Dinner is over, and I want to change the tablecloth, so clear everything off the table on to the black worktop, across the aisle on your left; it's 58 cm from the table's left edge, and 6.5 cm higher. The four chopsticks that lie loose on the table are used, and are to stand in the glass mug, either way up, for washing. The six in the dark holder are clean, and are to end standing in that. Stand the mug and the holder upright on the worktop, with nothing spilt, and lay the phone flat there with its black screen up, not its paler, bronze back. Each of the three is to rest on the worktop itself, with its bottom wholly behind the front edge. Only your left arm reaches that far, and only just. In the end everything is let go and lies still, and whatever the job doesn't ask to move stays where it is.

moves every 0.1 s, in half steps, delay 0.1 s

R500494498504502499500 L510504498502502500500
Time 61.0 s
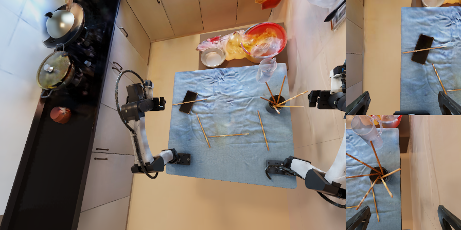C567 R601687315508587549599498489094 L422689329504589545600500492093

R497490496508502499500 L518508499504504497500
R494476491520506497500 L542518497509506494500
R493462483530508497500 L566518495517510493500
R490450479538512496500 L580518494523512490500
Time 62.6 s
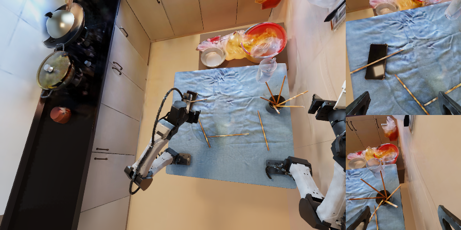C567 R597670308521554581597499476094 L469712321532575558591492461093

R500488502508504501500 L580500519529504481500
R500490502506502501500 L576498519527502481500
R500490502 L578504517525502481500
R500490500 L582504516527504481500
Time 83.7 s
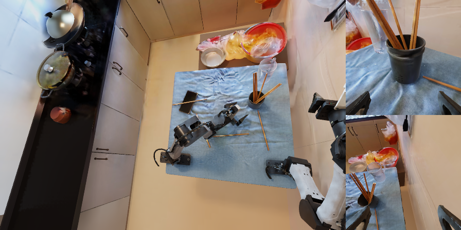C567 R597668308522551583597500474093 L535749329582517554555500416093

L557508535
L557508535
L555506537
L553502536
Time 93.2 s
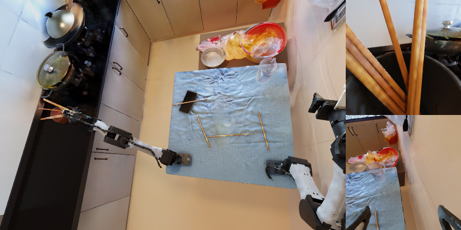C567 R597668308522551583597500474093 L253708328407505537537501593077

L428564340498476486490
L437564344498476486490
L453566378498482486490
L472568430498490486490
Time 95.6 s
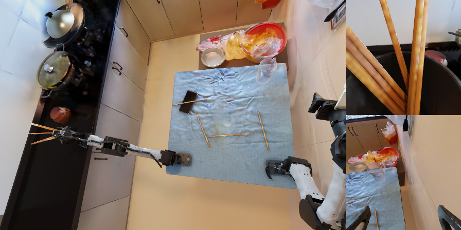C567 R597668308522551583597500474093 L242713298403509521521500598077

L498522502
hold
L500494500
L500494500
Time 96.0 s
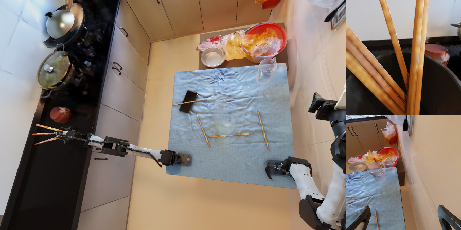C567 R597668308522551583597500474093 L242717299403511521521500598077

L500494500
L502494500
R494504499 L501494492
R488508500498498500500 L501496484500498500490
R470520503496496503500 L500498462500494500490
R458528505495496505500 L499500437500490500490
R446538505491496510460 L497496411500486500490
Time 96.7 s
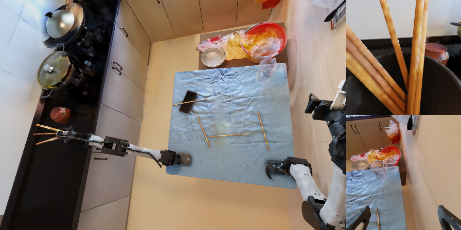C567 R592671309517553583598500480093 L242720297403513521521500598077

R444540505491500510460 L496480391501484504490
R464534502493504507467 L496456407501486508490
R462538502491506508488 L500442415502486512490
R458542505489506508493 L503434422502488514490
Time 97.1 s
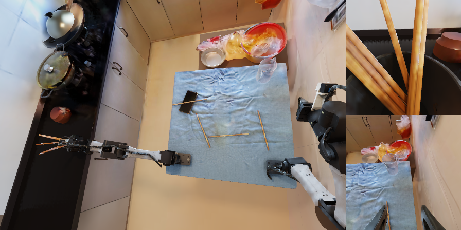C567 R581676310510557582599502486043 L240727282402518512513500599077

R454540506489504508500 L505434434502490514490
R452544504489504508500 L505430432502490514490
R451548508487504506500 L503422424502488514490
R442552508487502506500 L503420420500488514490
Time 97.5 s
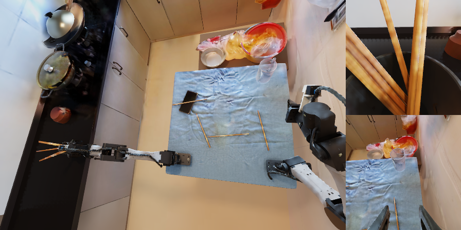C567 R570681311503560580600506492042 L240729273402519508508500600077

R441552510487502504500 L503422420500488514490
R441550510489502504500 L505422422500488514490
R438550515489500506500 L503424424500488514490
R459530511495504505500 L505424444500492514490
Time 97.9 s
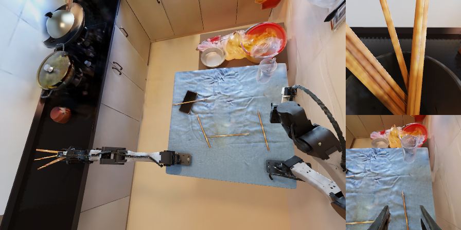C567 R558691312498568573600506497042 L239729261402518502502500600077

R456530514495504505500 L505426444500492514490
R447534513495502505500 L504428440500492512490
R434544515490498504500 L503430433500490512490
R449538513492500503500 L502430443500492512490
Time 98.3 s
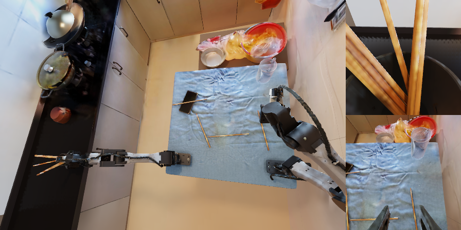C567 R549696313494571570600507500042 L239729254402518498498500600077

R449536513492500503500 L502430439500490512490
R443536512492498503500 L500436441500490512490
R429544514490496502500 L499442437500490510490
R445538511492498501500 L499450447500492510490
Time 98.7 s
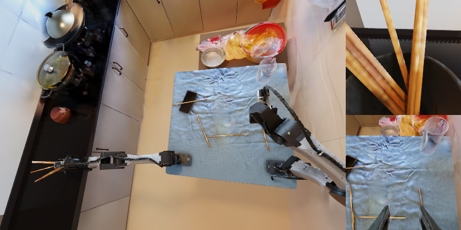C567 R539703315492575566600507503042 L239726245401516494494500600077

R443534512494498503500 L500468451499492506490
R439530512495496505500 L500488455501494504490
R425540513490494504500 L499500460500494502490
R439532512492496501500 L499502468
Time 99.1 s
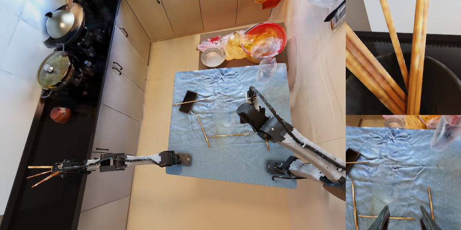C567 R530710316491578562600506507042 L239723239401514490490500600077

R435526511492496503500 L498516474
R431520512495494505500 L499524480
R419526514493492505500 L499530484
R437524511492494503500 L500522486
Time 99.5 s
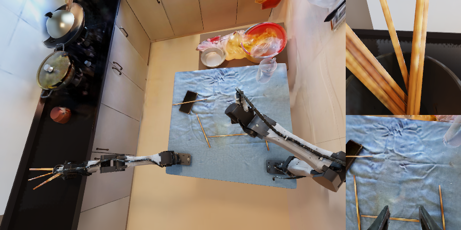C567 R520716317489581558599506511042 L239727237402515489489500599076

R437528511492496503500 L500526486
R433526511492494503500 L502534486
R419532514492492501500 L502542487
R413542513490492500500 L504546487
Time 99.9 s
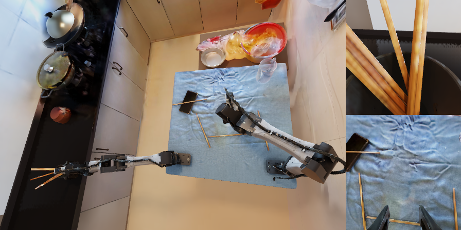C567 R510722319487583554599505515042 L239730237401513490489500599076

R415544511489492498500 L504544487
R420540510490492500500 L504536487
R422540509489492498500 L502530487
R424542509489492498500 L502528487
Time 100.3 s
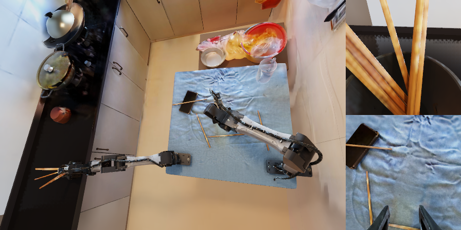C567 R497729321486586550598505520042 L239735237402514490489500599076

R430540508491492495500 L504530487
R434546503491492493500 L504536487
R434550503490492491500 L504542487
R443544502490492491500 L504544487501498494490
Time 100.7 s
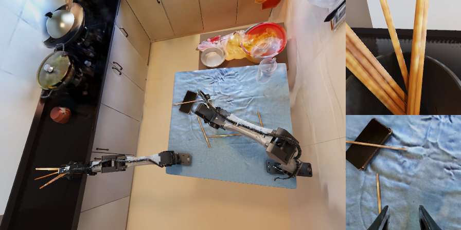C567 R485735323484587547597505524042 L238735237401510490489500599076

R443548500490492490500 L506546487501498492490
R443550500488490488500 L506548487501496492490
R457540499490492488500 L506548487501496492490
R461548497489492486500 L506548487501498492490
